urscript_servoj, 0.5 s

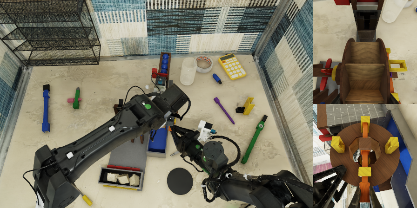R joints 28 84 11 64 -9 98, 307 -114 126, 79 59 -16, -23 4 -97, 13. L joints -54 124 118 -60 -23 -40, 359 -67 164, 53 -8 -85, -16 -99 -1, 58. Camera 19 -46 827, 49 -2 -87, -5 -100 -1
servoj([0.4862, 1.4625, 0.1972, 1.1156, -0.1561, 1.7109]) # right
rq_move(218) # right
servoj([-0.9393, 2.1563, 2.0606, -1.0463, -0.4038, -0.6897]) # left
rq_move(97) # left

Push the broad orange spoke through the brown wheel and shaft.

servoj([0.4676, 1.4728, 0.1977, 1.1292, -0.1808, 1.7051]) # right
rq_move(255) # right
servoj([-0.9507, 2.1402, 2.0435, -1.0613, -0.3875, -0.6873]) # left
rq_move(209) # left
